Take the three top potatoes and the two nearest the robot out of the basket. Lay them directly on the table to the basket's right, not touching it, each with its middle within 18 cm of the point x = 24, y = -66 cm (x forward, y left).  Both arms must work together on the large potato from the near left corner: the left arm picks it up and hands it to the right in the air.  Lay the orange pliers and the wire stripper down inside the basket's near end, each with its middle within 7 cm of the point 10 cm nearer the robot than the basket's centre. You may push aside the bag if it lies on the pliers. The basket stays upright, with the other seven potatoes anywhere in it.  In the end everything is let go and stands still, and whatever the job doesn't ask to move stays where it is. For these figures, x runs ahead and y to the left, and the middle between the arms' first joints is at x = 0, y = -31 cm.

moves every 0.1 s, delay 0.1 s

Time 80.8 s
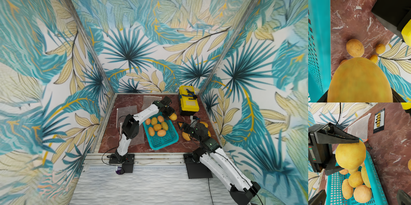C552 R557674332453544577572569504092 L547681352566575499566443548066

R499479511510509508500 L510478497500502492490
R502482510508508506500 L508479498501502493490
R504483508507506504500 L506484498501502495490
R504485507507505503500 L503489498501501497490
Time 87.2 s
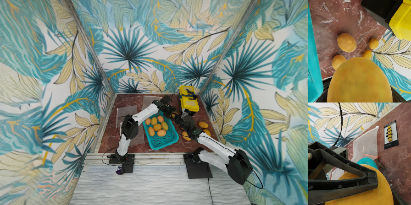C552 R545676354457536583569573503071 L549675352571570498563438547092

R500497500
R499495501 L499501499
R499494501 L499502499
R499495501 L489492499
R499495501 L479482499
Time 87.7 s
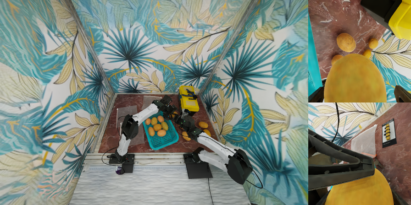C552 R545677353458537583569572503071 L550675352571570498563438547092

R499495501 L467474501
R499495501 L459465503
R500496501 L457462502
R500497500 L469471499
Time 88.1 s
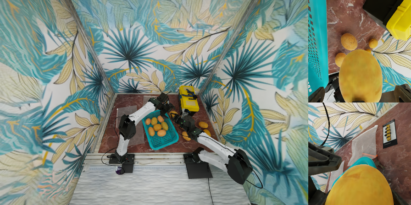C552 R545676354457536583569573504071 L539668354571570499562438549092

R513501498499502498490 L473483500506508501500
R527505496497505496490 L474494502510514503500
R539509493494507493490 L473500506512516503500
R544518489491506489490 L474503510513516503500
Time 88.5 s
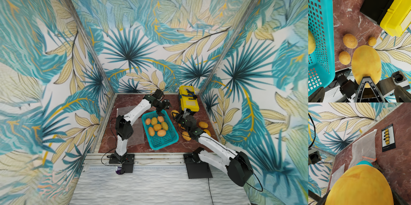C552 R552673355462534586568573501071 L532663356571571499566435538092

R543526486488505487490 L478508509513517503500
R542530485486504486490 L481512508512517503500
R541531483485504486490 L482516510511517504500
R540530483485504487490 L482520512511516504500
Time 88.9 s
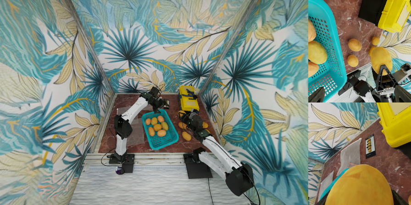C552 R565675353473541587573568491071 L526663359570571499570432521092

R540527483486504487490 L482520513511516504500
R540524484487503488490 L481520512511516504500
R539521484487503488490 L482518512511516504500
R538520484487503489490 L482518512511517503500
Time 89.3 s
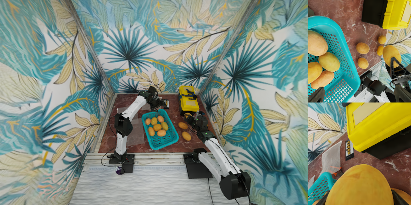C552 R582682350489553584579557475071 L520667364568574498574432500092

R536518485487502489490 L481518512511517503500
R536515486488502489490 L481518512510517503500
R535516488488503488490 L480519513511517504500
R534521488487504487490 L479519513512518504500
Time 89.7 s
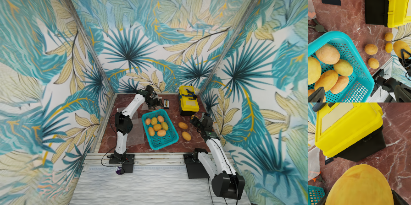C552 R595685347500560580581547465071 L515670369566575498574435483092

R526521489487504489490 L482518510510516503500
R524528490488504490490 L482518510510516503500
R523535490488505490490 L482518511510516503500
R525542490488506491490 L482518511510516503500
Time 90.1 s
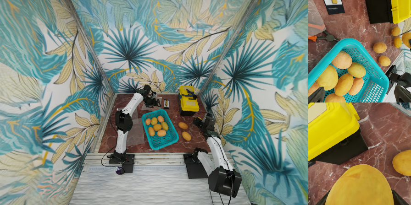C552 R604690346511565575583536457071 L509673373565576499571439464092

R518549491488507490490 L481519511510516503500
R511549494490508490490 L481520510510516504500
R507547497492508489490 L482520510510516504500
R504538499495506491490 L480523513512517504500
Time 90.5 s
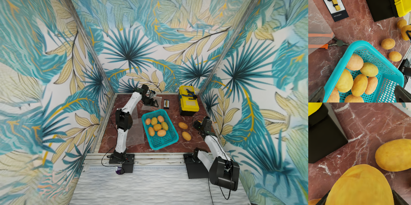C552 R608706343521573566582524448071 L504676377563577499565446447092

R507528500498506494490 L477527515514519505500
R508519501500505496490 L475531516515521505500
R505518501501504497490 L475533517516522506500
R503514498500503498490 L476534516517523506500
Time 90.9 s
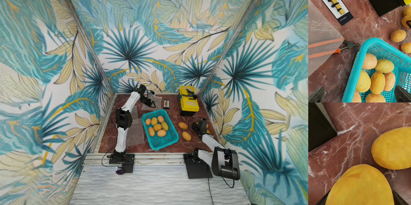C552 R609715344527573563581518445071 L497682383562579500554458427092

R502511496499502498490 L478535515518523506500
R500509494497502499490 L479536514519523505500
R500509493496502499490 L480540513518523505500
R500510492495501500490 L481543512516521505500
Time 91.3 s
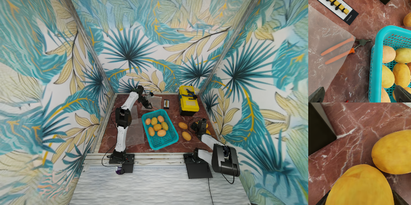C552 R610715345528570565581519445071 L493688387560580503540473412092

R500511491495501500490 L484540511514519505500
R500510492495501500490 L486537508512516505500
R500509492495501500490 L490529505507512504500
R500509492495501500490 L491527503505510504500
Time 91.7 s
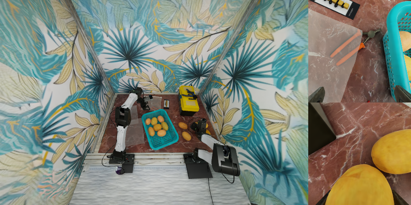C552 R610716345529570565581518444071 L489696390559581505524489404092

R499509492495501500490 L491525503504508503500
R499508493495500500490 L491525502503507503500
R500508493496500500490 L490526500502506503500
R500508493496500501490 L491526500501506503500
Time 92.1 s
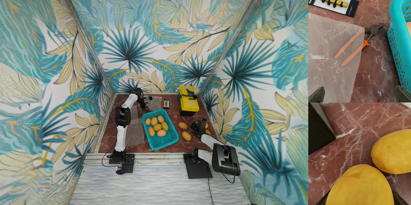C552 R610716345530570565581518444071 L488698392559581507515498401092

R500508493496500501490 L491526499501505503500
R499508493496500501490 L491526499501505503500
R498508493496500501490 L491524498499504503500
R498508493496500501490 L492519498498502503500
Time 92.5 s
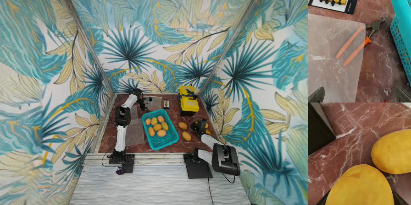C552 R610716345530570565581518444071 L487702393559581508510503401092

R499508493496500501490 L494517497497501503500
R499508493496500501490 L494516496496500503500
R499508493496500501490 L495516496496500503500
R498508493496500501490 L495516496495500502500
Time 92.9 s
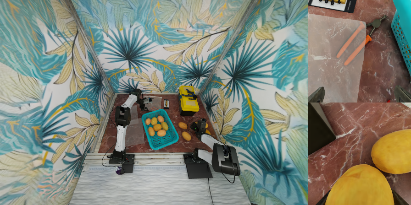C552 R610716345530570565581518444071 L486702393558581508509504400092

R498508494496500501490 L495514496496500502500
R498508493496500501490 L496510497497500501500
R499507493496500501490 L497503497
R499508493496500501490 L499501497
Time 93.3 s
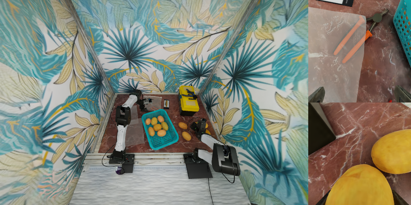C552 R610716345530570565581518444071 L485706393557582507509502400092

R499508493496500501490 L500501497
R498508494496499501490 L500500498
R498508494496499501490
R498508494496500501490
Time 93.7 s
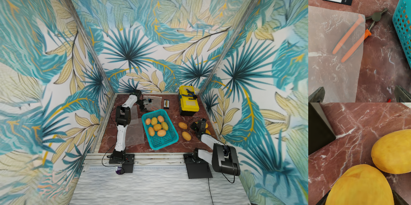C552 R610716345530570565581518444071 L485706393557582506509501400092

R498507494496500501490
R498507494496500501490
R499508493496500501523 L502503498500500500460
R499507493496500501523 L503508495500500500460
R497494490495496499521 L504511494500500500460
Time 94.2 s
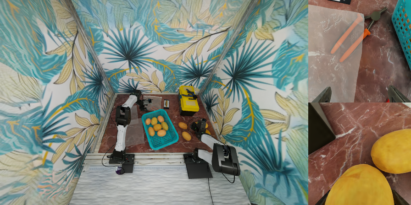C552 R609719343529574561581515443092 L485708391556582504509499400054

R496470496500491498500 L505508497502500500460
R496449502503487496500 L506502501505499499460
R495441506504483495500 L506499503506499499475
R492444503501481496500 L506495504506499499493
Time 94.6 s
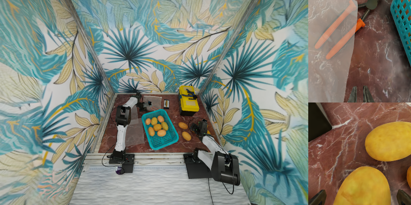C552 R609709340527574562584512448093 L484716387556583501509495401000

R492449505498479496500 L508491507507499499500
R493450510497478496500 L509491507507500499500
R494450515498478496500 L509493505506500499500
R495452522499478496500 L510495506506500499500
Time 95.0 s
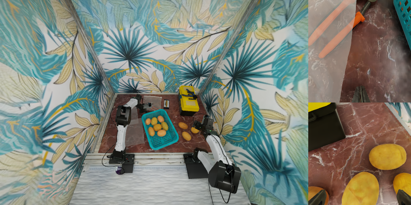C552 R610697340522576561591507459093 L484719387556583502509496401000

R496454527500478496500 L510497506506500499500
R498454532501478496500 L510499507506500499500
R497463525504483497500 L508497507505499499500
R498462527505483496500 L508497511504499499500
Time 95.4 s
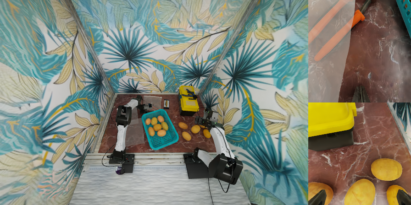C552 R611686348513580559597502476093 L485722387556583503509498400000

R498460529504482496500 L508498514504499499500
R501451538504481496500 L508500517503500500500
R500459530506485497500 L508501516
R498463529506484497500 L507501517
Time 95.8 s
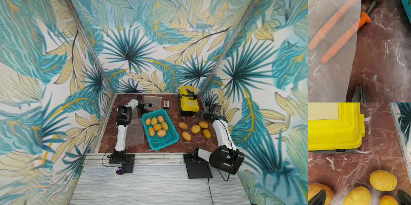C552 R613677356508581558599498488093 L486722391557582506510500400000

R498465530504483497500 L506499516
R500458540504481496500 L506498520
R499464532506484497500 L505498515
R497469531505483497500 L504499513
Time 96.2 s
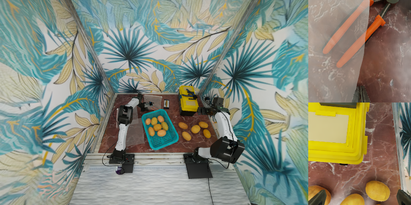C552 R614672364504582557600496500093 L487722396557582506510501400000

R496471533504482497500 L504500513
R498467544504481497500 L504500519
R497469547504480497500 L504500519
R494473546503479497500 L504501517
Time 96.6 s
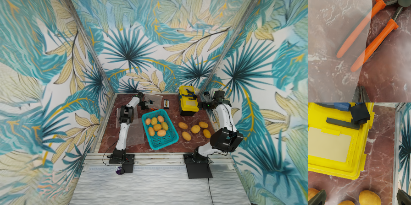C552 R616666376498584555599492514093 L488722402557582507509502400000

R493476542503479497500 L503500515
R490481530503483498500 L502501509
R487484525503484499500 L500501502
R486485522503485499500 L499501497
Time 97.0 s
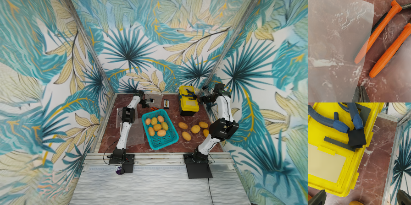C552 R618664387494585552596490527093 L489722406557582506509501400000

R488484525504486500500
R488487523504488500500 L500499502
R488488519504489501500 L501499503
R488488516504490501500 L500500503
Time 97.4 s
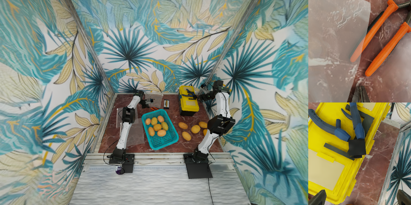C552 R617663393492586550593488535093 L489722406556582505509500400000

R488486515505491501500
R489487515505491501500
R489487515505491501500
R489488516505492501500
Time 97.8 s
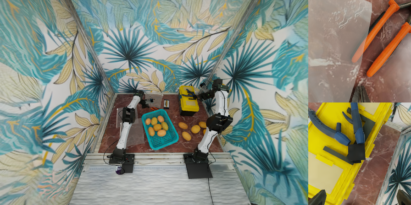C552 R618662396491587549591488539093 L489722406556582505509500400000

R488489512505493502500
R488490508505494502500
R488489507506494502500
R489487508507494502500
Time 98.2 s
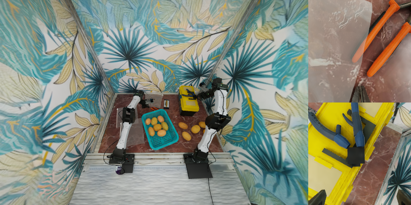C552 R617663397490587548591488540093 L489722406556582505509500400000

R490487508507495502500
R490487508507495502500
R491488508506496502500
R494489507506497501500
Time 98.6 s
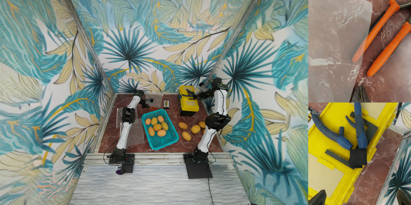C552 R615662398487586549590489543093 L489722406556582505509500400000

R497490505505498500500
R500492503503499500500
R501494501
R501495500
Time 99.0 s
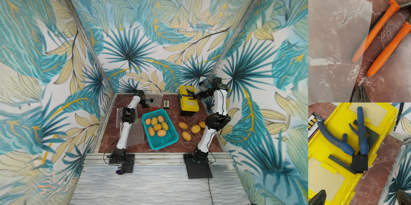C552 R614659400486584553589487544093 L489722406556582505509500400000

R501502498
R501505497
R501505497
R501505498
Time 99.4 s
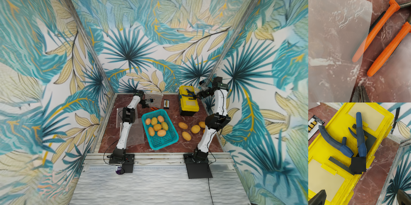C552 R614658400486584553589487544093 L489722406556582505509500400000

R501504498
R502504499
R502503500
R502502501
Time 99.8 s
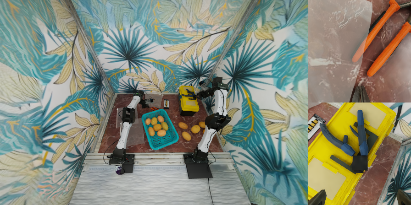C552 R614659399486584552589488545093 L489722406556582505509500400000

R502503501
R502502501
hold
hold
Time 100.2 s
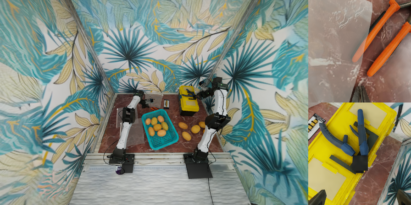C552 R614660399485584552589488545093 L489722406556582506509501400000

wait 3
L507501499
L513502499
L518503498
L519504496
L522504494
L522504492
L513502488499501499500
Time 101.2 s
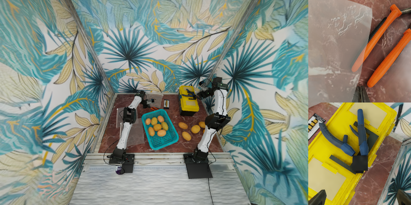C552 R614660399485584552589488545093 L494723406557582506509502400000

L504501483499503499500
L500501477498506499500
L498501474497508499500
L496501472497509499500
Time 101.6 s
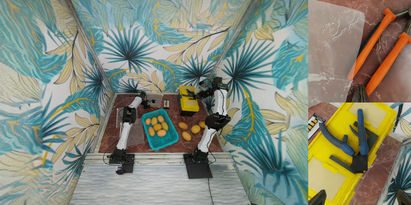C552 R614660399486584552589488545093 L494723404558581506505504400000

L496501469496509498500
L499490474496510496500
L502480481496512494500
L512473484496514492500
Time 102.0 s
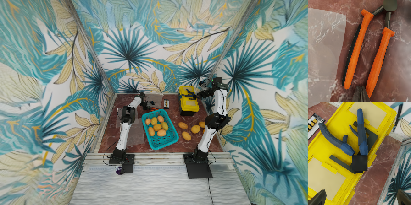C552 R614660399486584552589488545093 L493722399560580501497504400000

L522469486496515488500
L519481481494511490500
L513493477491507493500
L507500478491504496500
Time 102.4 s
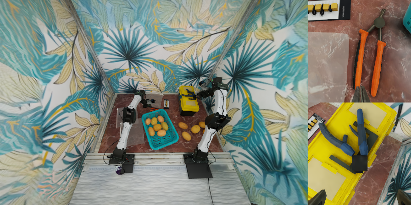C552 R614660399486584552589488545093 L496714399565576496486507401000

L507499484493503497500
L507500487494502497500
L507499489495502497500
L507499492496502497500
